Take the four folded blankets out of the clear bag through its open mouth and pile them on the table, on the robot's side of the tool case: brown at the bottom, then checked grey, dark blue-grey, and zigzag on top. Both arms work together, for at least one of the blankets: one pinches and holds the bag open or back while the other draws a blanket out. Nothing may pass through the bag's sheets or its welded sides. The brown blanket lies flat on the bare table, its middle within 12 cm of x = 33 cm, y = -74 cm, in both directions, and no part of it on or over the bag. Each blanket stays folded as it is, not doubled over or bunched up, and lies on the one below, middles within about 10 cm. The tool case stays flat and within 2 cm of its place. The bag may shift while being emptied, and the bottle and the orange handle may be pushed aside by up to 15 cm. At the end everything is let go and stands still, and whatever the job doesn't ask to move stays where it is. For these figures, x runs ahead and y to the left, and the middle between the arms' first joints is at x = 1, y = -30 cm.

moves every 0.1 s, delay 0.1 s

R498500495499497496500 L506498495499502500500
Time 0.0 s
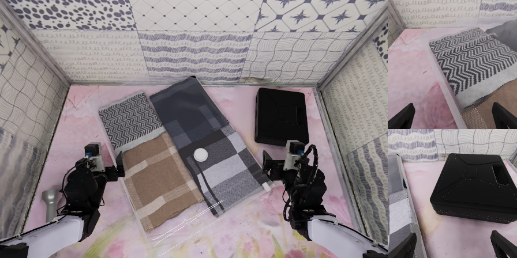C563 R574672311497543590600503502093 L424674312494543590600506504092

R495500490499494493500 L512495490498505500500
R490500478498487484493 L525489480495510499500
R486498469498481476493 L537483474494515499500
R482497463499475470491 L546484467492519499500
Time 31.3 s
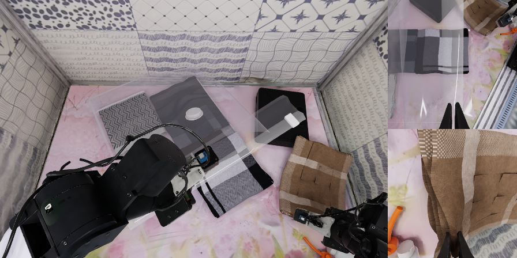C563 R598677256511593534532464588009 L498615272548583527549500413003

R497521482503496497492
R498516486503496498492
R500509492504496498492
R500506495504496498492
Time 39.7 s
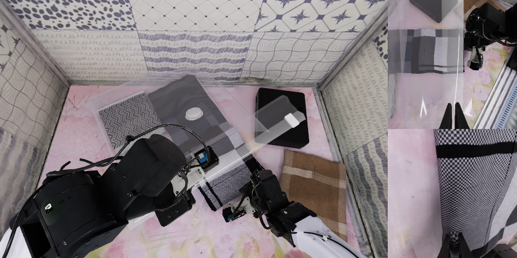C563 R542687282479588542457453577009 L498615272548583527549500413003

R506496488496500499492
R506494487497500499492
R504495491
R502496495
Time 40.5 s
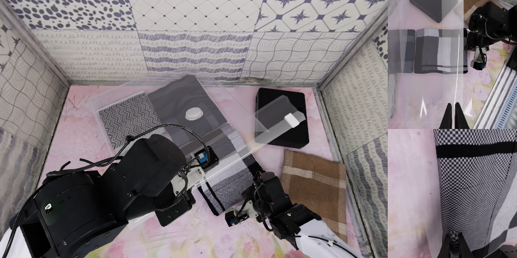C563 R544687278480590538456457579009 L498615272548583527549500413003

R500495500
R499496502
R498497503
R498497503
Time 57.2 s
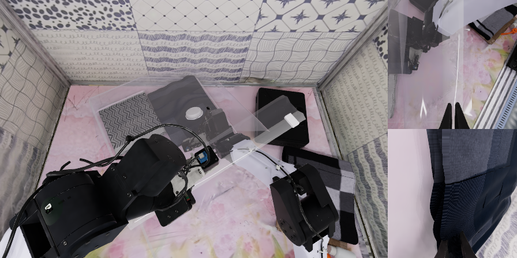C563 R510688341470575559465434567013 L498615272548583527549500413003

R499498501
R499498502
R499498502
R500498502
R499498501
R499498501
R501496497
R504493494
R510489482
R514486474
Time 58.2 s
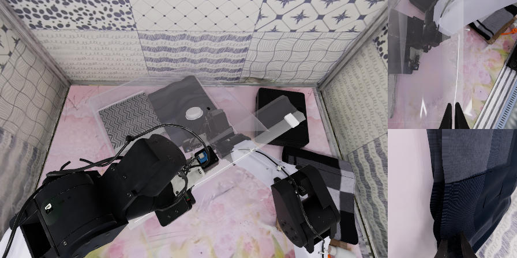C563 R511687339471576558464435567014 L498615272548583527549500413003

R519485464
R520484462504499502490
R524483453506499503490
R526480448507499504490
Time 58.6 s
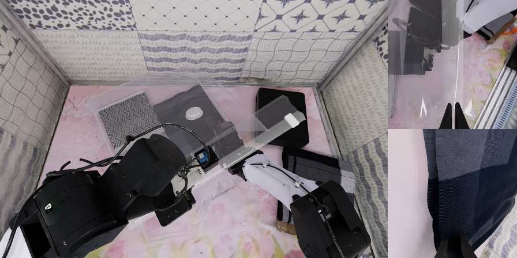C563 R519686323473579554463439570014 L498615272548583527549500413003

R527481443508498504490
R526482442508497505490
R523484441509496505490
R520484439508494505490
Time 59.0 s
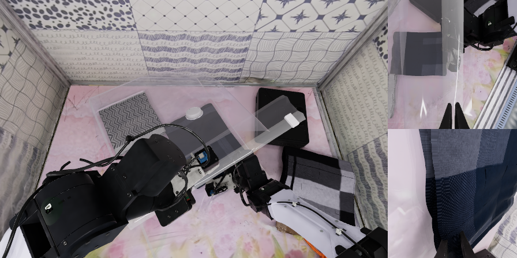C563 R531685299473580553462440570014 L498615272548583527549500413003

R516482441508493506490
R512481442507492506490
R507481441505490505490
R506481440503490503490
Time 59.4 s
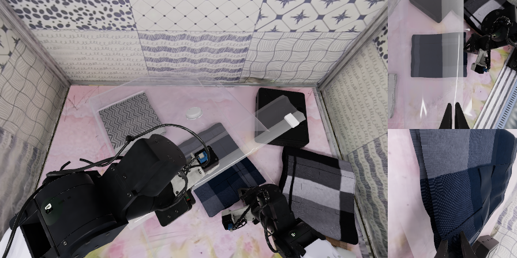C563 R540681277469576557461435566014 L498615272548583527549500413003

R504478444501490503490
R505478446500491501490
R507472453498493500490
R509465458497496499490
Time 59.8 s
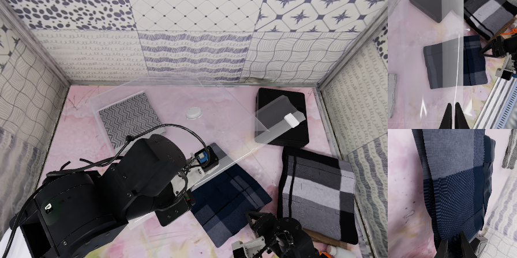C563 R541672259460572557456431557014 L498615272548583527549500413003

R509449469498499500490
R506437476500500502490
R506427484501502503490
R506420489502503503490
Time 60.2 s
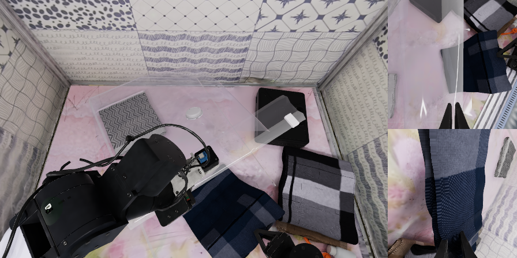C563 R543657247458574553451432555014 L498615272548583527549500413003

R505414496503505504490
R503412502503506504490
R509417508503511504490
R515421511503515505490
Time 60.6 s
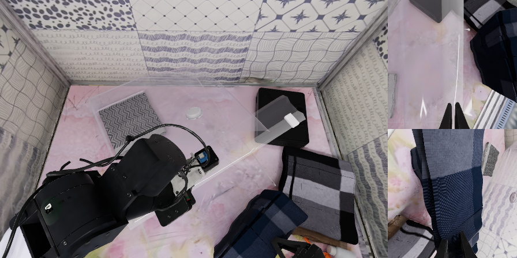C563 R545631243458573554452432555014 L498615272548583527549500413003

R521432513504518505490
R524440514504520505490
R531453517504524504490
R535460519504526503490
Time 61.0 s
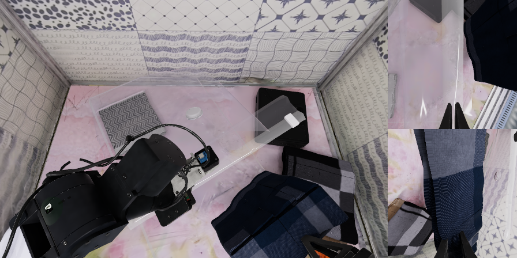C563 R554611245466572561463430561014 L498615272548583527549500413003

R540472521504529503490
R539479521504527503490
R535483526505522503490
R531481533507517503490
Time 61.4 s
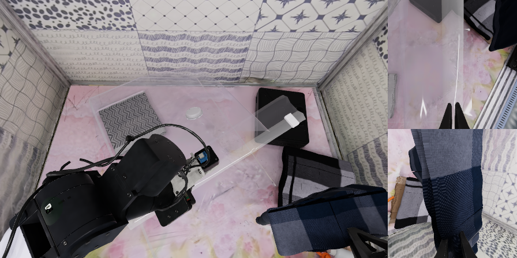C563 R573606248498574567493433574014 L498615272548583527549500413003

R528479547510510502490
R529478558512507500490
R534476571514507498490
R540474580516510497490
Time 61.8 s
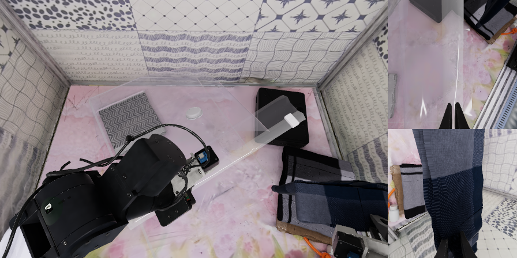C563 R584607255511577563513436576014 L498615272548583527549500413003

R543474590516509497490
R545473596517510496490
R542470601519507495490
R538467603521504494490
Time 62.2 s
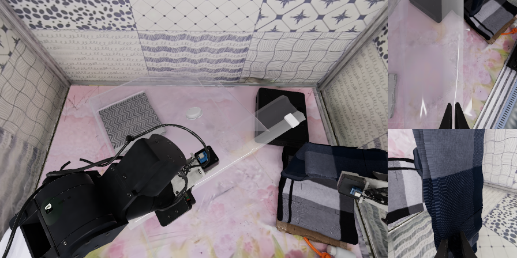C563 R596609277515579560519438576014 L498615272548583527549500413003

R534465603522502494490
R532463603522500494490
R529470603521500495490
R527478601520500495490
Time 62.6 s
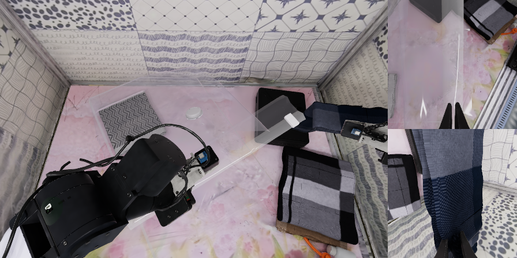C563 R607609304518575563520434573014 L498615272548583527549500413003

R523485588518500496490
R520488576517500496490
R515493555516500496490
R510497539515501496490
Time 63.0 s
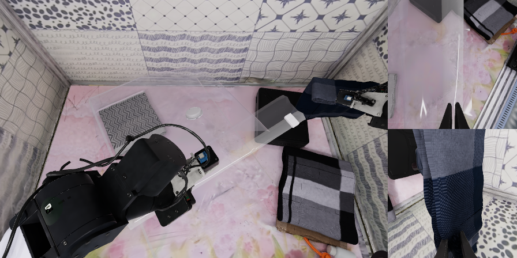C563 R615615325519574565519432571014 L498615272548583527549500413003

R505505518513501497490
R501513503511501498490
R496511479510501498490
R493503464511501497490
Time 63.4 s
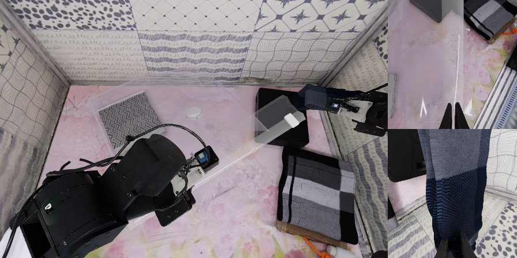C563 R615629325518577561521436574014 L498615272548583527549500413003

R491502454511501497490
R492506452510501497490
R494513452508500498490
R493519452506499498490
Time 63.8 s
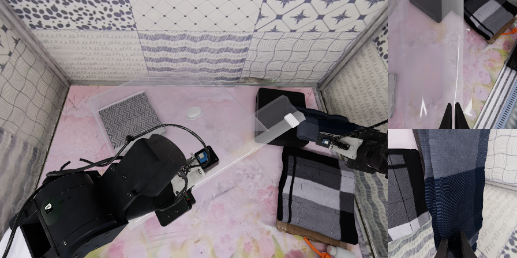C563 R609640303518579558523439576014 L498615272548583527549500413003

R491522452505499498490
R490524452504498499490
R489525451504498499490
R489527450502497500490
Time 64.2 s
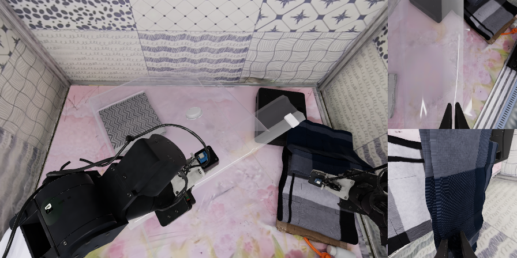C563 R605652280519582553526443578014 L498615272548583527549500413003

R487530451501497500490
R486532455500496501490
R487531460500495501490
R487530464500495501490
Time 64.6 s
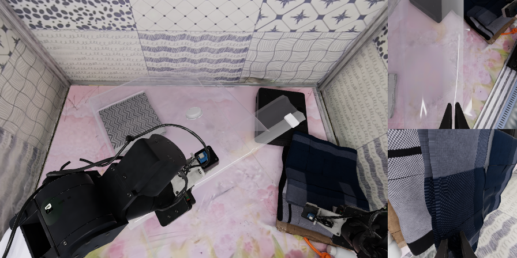C563 R601664260520584550528446579013 L498615272548583527549500413003

R489524474501495501490
R490519482502494501490
R492514490502494501490
R493511495503494500490
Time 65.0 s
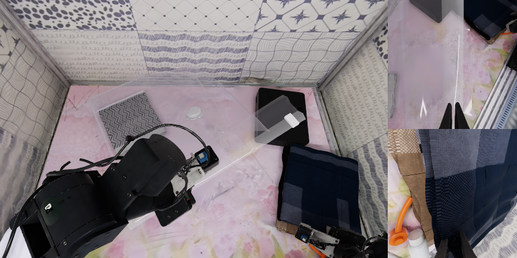C563 R598672249520585548529448580013 L498615272548583527549500413003

R494505500503494500490
R495502503503495500490
R497500505503496501490
R497500506503496501490
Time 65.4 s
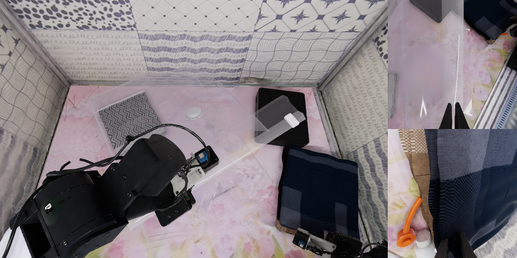C563 R597674247519585549527447581013 L498615272548583527549500413003

R497500506503497501490
R497500506503497501490
R498499506503497501490
R500498505502498500490
